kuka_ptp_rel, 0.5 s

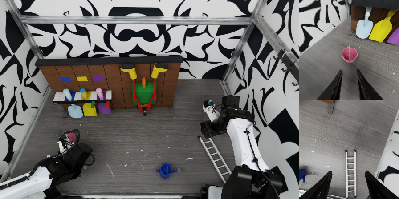R joints -13 74 60 -55 -7 -30, 285 -350 153, 36 3 -93, 30 -95 8, 77. L joints -41 52 15 -20 -54 -52, 227 290 85, 76 41 -51, 48 -88 -1, 36. Camera -127 -58 870, 63 -2 -78, 0 -100 2

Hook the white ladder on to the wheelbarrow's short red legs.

R: PTP_REL {A1 -7.07, A2 1.16, A3 -3.54, A4 -3.89, A5 5.10, A6 -7.32}
R: GRIP(87.0)
L: GRIP(35.3)
